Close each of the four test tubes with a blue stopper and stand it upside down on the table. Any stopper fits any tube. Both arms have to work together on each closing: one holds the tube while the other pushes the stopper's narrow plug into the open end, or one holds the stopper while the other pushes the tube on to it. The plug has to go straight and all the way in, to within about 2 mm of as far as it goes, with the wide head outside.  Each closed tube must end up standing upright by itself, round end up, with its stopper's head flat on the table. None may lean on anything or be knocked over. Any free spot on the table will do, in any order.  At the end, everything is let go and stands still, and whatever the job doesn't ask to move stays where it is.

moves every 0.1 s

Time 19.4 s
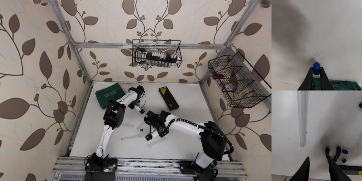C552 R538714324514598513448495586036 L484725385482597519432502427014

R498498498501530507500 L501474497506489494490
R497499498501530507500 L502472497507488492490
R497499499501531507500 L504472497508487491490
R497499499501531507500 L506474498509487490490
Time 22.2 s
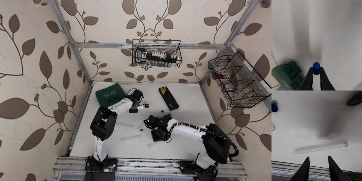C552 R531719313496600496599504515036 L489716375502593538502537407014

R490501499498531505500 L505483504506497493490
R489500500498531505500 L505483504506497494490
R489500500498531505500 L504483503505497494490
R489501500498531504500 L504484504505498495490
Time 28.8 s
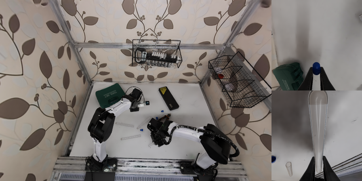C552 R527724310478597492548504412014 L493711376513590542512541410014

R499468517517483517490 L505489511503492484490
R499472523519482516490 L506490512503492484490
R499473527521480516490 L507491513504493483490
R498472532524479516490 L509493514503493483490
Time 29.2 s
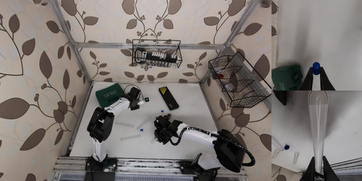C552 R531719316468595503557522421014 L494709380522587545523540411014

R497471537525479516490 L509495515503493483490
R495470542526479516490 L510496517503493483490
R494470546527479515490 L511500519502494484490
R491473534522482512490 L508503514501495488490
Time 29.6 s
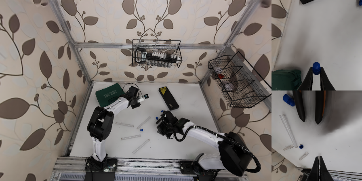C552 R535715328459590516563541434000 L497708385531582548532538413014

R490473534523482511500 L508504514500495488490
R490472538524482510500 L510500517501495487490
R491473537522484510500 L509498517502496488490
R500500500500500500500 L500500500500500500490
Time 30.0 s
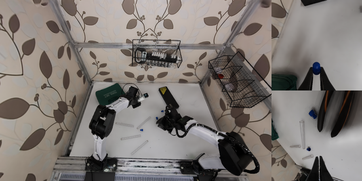C552 R536713336453585525567553447000 L499711387536581547538534414014

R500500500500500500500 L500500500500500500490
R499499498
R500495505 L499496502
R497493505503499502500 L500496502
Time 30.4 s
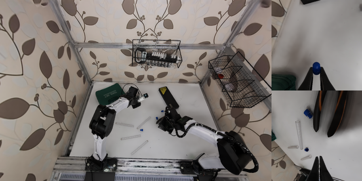C552 R537714335454586522567550445000 L499712387535581546537533413014

R496492504503499502500 L500496502
R496492504503499502500 L500496502
R497491503506492499500 L499491502501498499490
R498489503509485495500 L497487502501497499490
R497488503512479492536 L491483503501496500490
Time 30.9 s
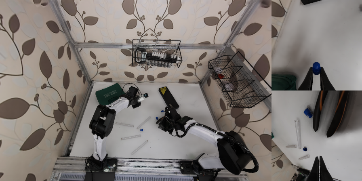C552 R537715334455587521570549448000 L499712387535581546537533413014

R496485505513476490536 L486480505501494500490
R494485507514475490524 L477478509502492499490
R493487506513474489500 L470476512502491499490
R493490505512473488500 L466476514503491499490
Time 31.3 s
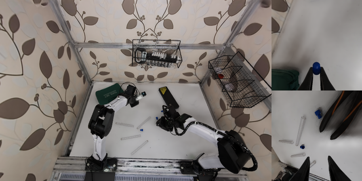C552 R536712336460589521585545472035 L493710389532583546542532415014

R492490505511473488500 L466476515503491499490
R492490506511473488500 L469478513503493499490
R491490506511473489500 L471480512503494499490
R491491506511472489500 L474482510503495499490
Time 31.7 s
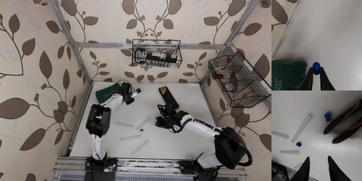C552 R534711337466592519593536497035 L483708393528583549549532419014

R490492507511472489500 L477483509503496499490
R489493507510472489500 L482484508503497499490
R489493508510472489500 L484484507503497498490
R488493508509472490500 L487486506503497498490
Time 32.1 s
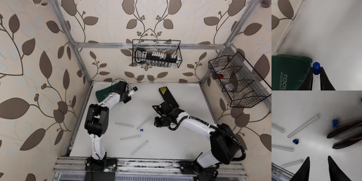C552 R532711338471594518594524524035 L477707396526582551552532421014

R488493508509472490500 L487487505503496499490
R488493508508472490500 L492488504503497499490
R488494507508471490500 L495488503503498499490
R488495507508471490500 L496488502503499499490
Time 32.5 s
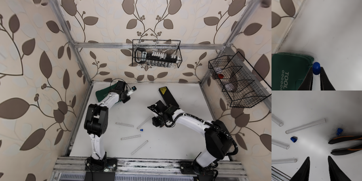C552 R529711340477596517587513548035 L476707397525582551553532422014

R487495507507471490500 L496488502503499499490
R487496507507471490500 L497488502503499499490
R486496508506471490500 L497488502503499499490
R487497507506471490500 L497488502503499499490
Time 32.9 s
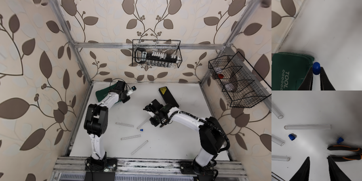C552 R526712342483597516572501569035 L475706397525582551554532422014

R487497507505471490500 L498489501503499499490
R487497506505471490500 L499491501
R487497506504471490500 L500496501
R488498506504471490500 L501501500
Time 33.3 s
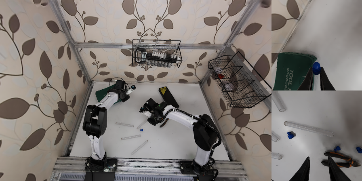C552 R523713344488598516552492585035 L475703397525581554554534423014

R488499506503471490500 L501503500
R489499505503471490500 L501503500
R488499505502471490500 L500503500
R489499504502470490500 L500504499
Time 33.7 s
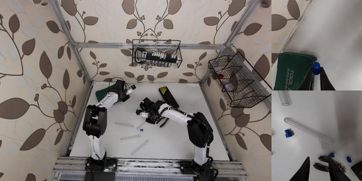C552 R520714347494598516527486595035 L475703397525580554555534424014

R489500504501470490500 L500504499
R490501503501470490500 L500504499
R490501502500471489500 L500504498
R490501502500471489500 L500504498
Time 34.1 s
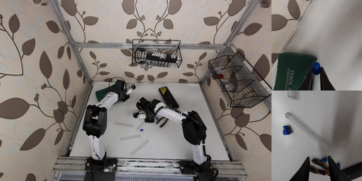C552 R518716349499599516499484599035 L475703398525580554555534424014

R491501502500471489500 L500504499
R492502501499470489500 L500503499
R493503501498470489500 L500502500
R493503501498470489500 L500503499
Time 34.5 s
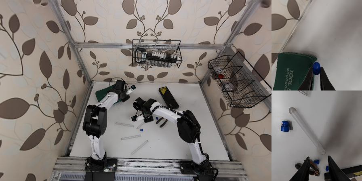C552 R516717351505598517472485595035 L475703397525580554555534424014

R493503500497471489500 L500502500
R494503499497471489500 L500502500
R494503498497471489500
R496505497497475490500
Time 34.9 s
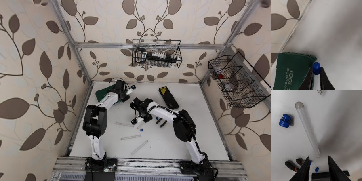C552 R514719352509598518450489586035 L475703397525580554555534424014

R497506497497479492500
R497507497497483493500
R497504497497488495500
R497501497498492497500
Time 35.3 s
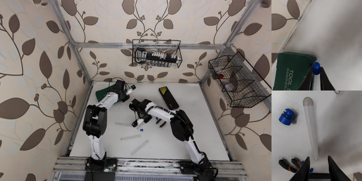C552 R514722352513598518436495577035 L475703397525580554555534424014

R497498496498494498500
R498497495498496499500
R498497495498497499500
R497497495498497499500
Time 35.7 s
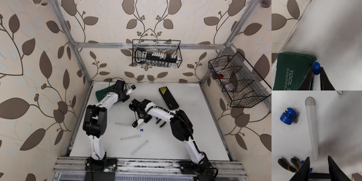C552 R514721352513598518434495575035 L475703397525580554555534424014

R497498496
R498499497
R500502497
R501502498
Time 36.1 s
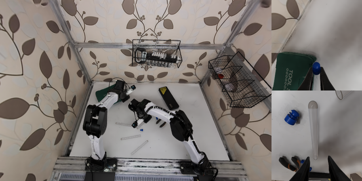C552 R513721352514598517433497574035 L475704397525581554555534424014

hold
hold
hold
hold
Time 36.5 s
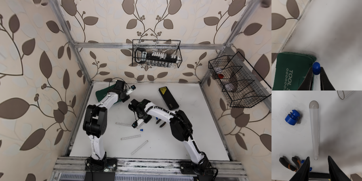C552 R514721351514598517433497574035 L475704397525581554555534424014

R502502501
R505503501499502500500
R507508501
R509512501498503499500
R508516501498503499500
R505516502
R504516502
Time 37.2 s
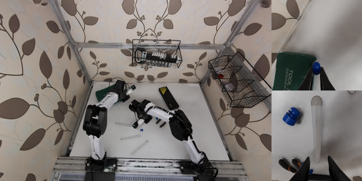C552 R515724351516598515433499574035 L475704397525581554555534423014

R502515501
R502514501
R502514501
R502514501
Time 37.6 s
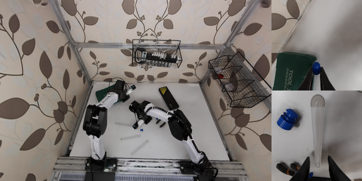C552 R515726351516598515433499574035 L475704397525581554555534424014

R502511501
R502508501
R502506501
R502505501
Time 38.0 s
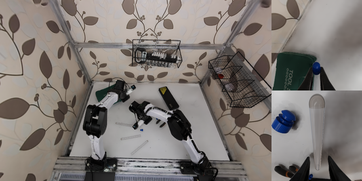C552 R515728351516598515433499574035 L475704397525581554555534424014

R502505500
R503505500
R502503500
hold
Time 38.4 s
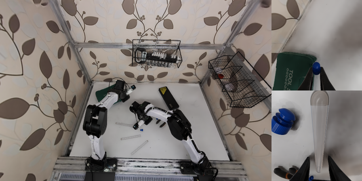C552 R516729351516598515434500575035 L475704397525581554555534424014

hold
hold
hold
R500500500500500500464
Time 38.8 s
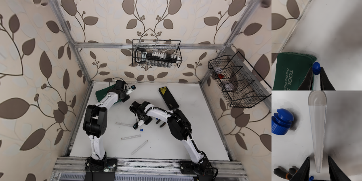C552 R516729351516598515434499575025 L475704397525581554555534424014

R500500500500499500464
R500500500500499500485
R500500500500499500487
R500500500500500500487
R500500500500500500487
R500487500 L503496501501500496490
R501475500 L506491503502500493490
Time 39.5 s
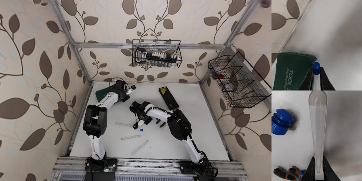C552 R516729351516598515434499575014 L475704397525581554555534424014

R501472500 L512489506503500489490
R499470500 L516488509504500486490
R499472501503506506490 L521490512505500485490
R497472503505512511490 L524494514505501484490
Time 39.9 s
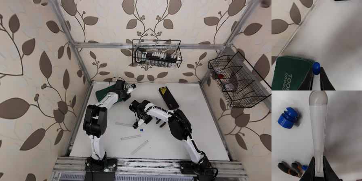C552 R516726351516598513436500577014 L478702399533576556558531424014

R497470505507517515490 L528500515504501484490
R495468509509520519490 L531504515503502483490
R495468511511522521490 L533505515503502484490
R496471511511522522490 L536504515504502484490
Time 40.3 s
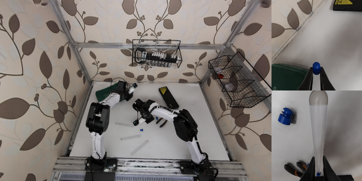C552 R518722351507598516451489587014 L485706403541572556561524424014

R497473513511522522490 L536503516505502484490
R497473515511522523490 L536502517505502484490
R497473518511522524490 L534502517505503485490
R498472520511522524490 L534502517505503485490
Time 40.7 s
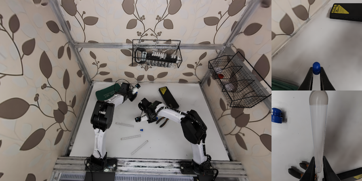C552 R521721353496598521473478594014 L495712407550566556562518424014

R498472523511522525490 L533503516505503485490
R497471525511521526490 L533504516504503486490
R498472526510521526490 L533505515504503486490
R497471528510520526490 L533505515504504486490
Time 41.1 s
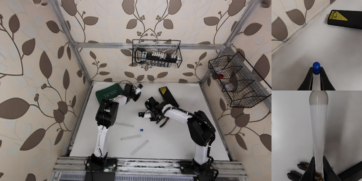C552 R525719357485595528499471596014 L503717411557560556562512423014

R497470531511520527490 L531506513504504486490
R497469532511519527490 L530507513503504486490
R497468535511519528490 L527508511503504486490
R496465538511518528490 L525508510503505486490
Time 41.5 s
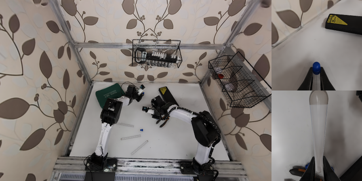C552 R528719364474590536524470592014 L511723415564554555561506421014

R495464541511517528490 L522507508503505487490
R495463542511517528490 L519506507503505488490
R494463543511516529490 L517504505503504489490
R494464544511516529490 L515503504503504490490
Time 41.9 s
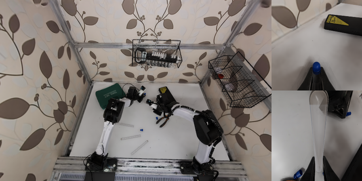C552 R530715374463581546546473584014 L515729417570548553560502420014

R494466546510515529490 L513502503503504492490
R493468547510515529490 L512502502503503494490
R492473549508514529490 L509502500501503496490
R491472550508513529490 L507502498500502497490
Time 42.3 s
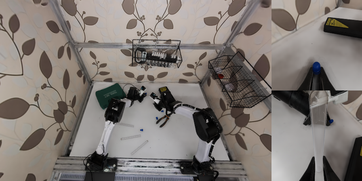C552 R531713386455570556565483574014 L517730419572544553559501419014

R489467554509513530490 L505502497
R487461557511512531490 L505502496
R486458557512511532490 L504502496
R486460555512511532490 L504502496
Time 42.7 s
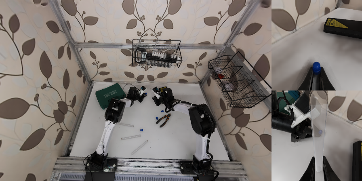C552 R531711400448557564577499564014 L517730418573543553559501419014

R485462552511510531490 L504502496
R485463548511509530490 L503502497
R487463537511506524490 L501502498
R488464532511505523490 L500502498
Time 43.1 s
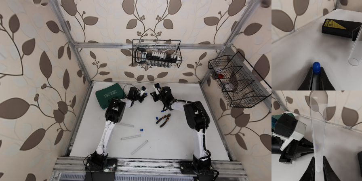C552 R528710411443543570581515556014 L519730418574542552558500418014

R489466528511504522490 L499502499
R489467528511504521490 L499502499
R491470523510504517490 L499502499
R492471520510503514490 L499502499
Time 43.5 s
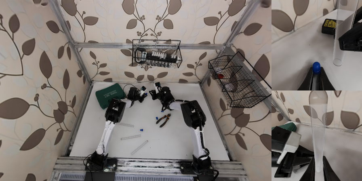C552 R526710416441534573581526553014 L519730418574542552557500418014

R492469518511502511490 L499502499
R491470517511502510490 L499502499
R490473516510501509490 L499502499
R491476515509501508490 L499502499
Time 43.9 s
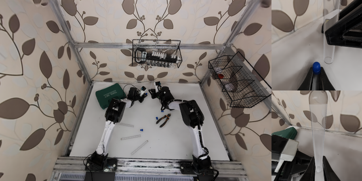C552 R525709419440528575580530552014 L519730418574542552557500418014

R492477514509502507490 L499502499
R494476511508501506490 L499502499
R495475509508501505490 L499502500
R495473508509501504490 L499502499
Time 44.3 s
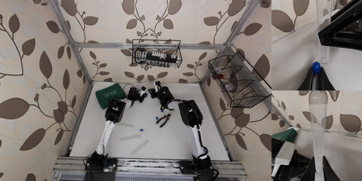C552 R524710420440527575579532552014 L519730418574542552557500418014

R495474508509501504490 L499502499
R495474508509501504490 L499502499
R495477506508501503490 L499502500
R496484503505500502490 L499502500
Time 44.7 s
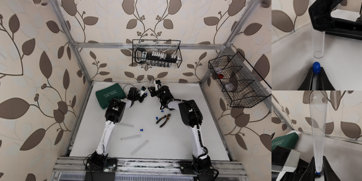C552 R523705422439521577578531554014 L519730418574542552557500418014

R498493501 L499502500
R500497501 L499502499
R501498501 L499502499
L499502499
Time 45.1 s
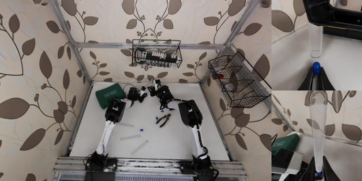C552 R523704422439519577578530554014 L519730418574542552557500418014

L500502499
L500502499
R501506500
R500510500 L499501500
R499513500
R499516499
R498517498
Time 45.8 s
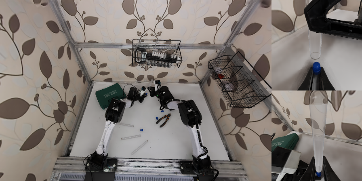C552 R523706422439519577578530554014 L519730418574542552557500418014

R497514498
R497514497
R497515496
R498514496
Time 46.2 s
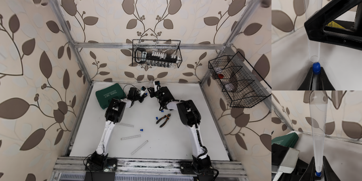C552 R522707422439519577578530554014 L519730418574542552557500418014

R499512496
R499511496
R499511496
R499512496
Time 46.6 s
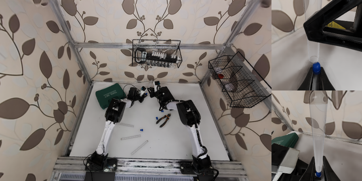C552 R522707422439518577578530555014 L519730418574542552557500418014

R499512496
R500512496
R501511497
R501507498
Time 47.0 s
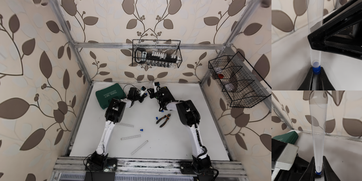C552 R522710421439519577578530554014 L519730418574542552557500418014

R500502499
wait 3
R499502500
R499504499
R498506499
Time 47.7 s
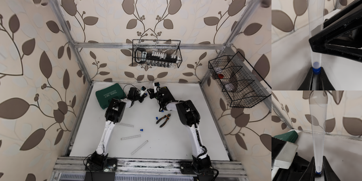C552 R521711421439520577578530554014 L519730418574542552557500418014

R498508499
R499507499
R499504500
R500502500
